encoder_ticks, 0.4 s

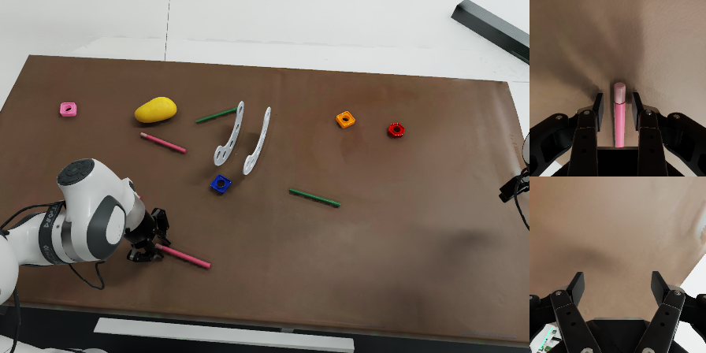R joints 4 -15 -24 -136 -7 122 -39, 436 -565 158, 0 0 -100, 42 -91 0, 76. L joints -17 -21 -7 -167 -29 143 -69, 301 259 12, -8 -24 -97, 95 -31 0, 34. Camera 14 -5 929, 48 2 -87, 6 -100 1
2094,1880,1779,504,1968,3440,1603,76,1855,1812,1964,154,1713,3674,1260,34

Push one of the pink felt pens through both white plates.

2094,1880,1779,504,1968,3440,1603,77,1855,1813,1969,158,1714,3669,1261,33
